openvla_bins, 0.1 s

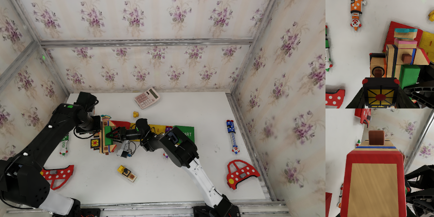R -271 144 882, -99 9 -10, 6 -40 -92, 52. L -329 97 828, -7 33 94, 98 -12 12, 43. Camera 878, 1 -65 -76

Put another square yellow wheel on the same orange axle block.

128 128 128 128 128 128 29 128 128 128 128 128 128 0
